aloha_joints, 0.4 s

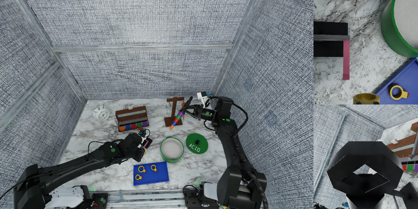R joints -13 80 65 -14 -75 35, 359 -221 318, 45 88 -14, 35 -32 -88, 20. L joints -54 82 56 -32 -4 -22, 217 17 129, 36 -40 -84, -55 -82 16, 12. Camera -61 -66 846, 66 -1 -76, -3 -100 -1
[-0.941, 1.428, 0.982, -0.556, -0.061, -0.390, 0.13, -0.235, 1.401, 1.141, -0.247, -1.301, 0.607, 0.21]

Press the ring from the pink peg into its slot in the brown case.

[-0.908, 1.430, 1.065, -0.099, 0.272, -0.384, 0.00, -0.235, 1.401, 1.141, -0.247, -1.301, 0.607, 0.00]
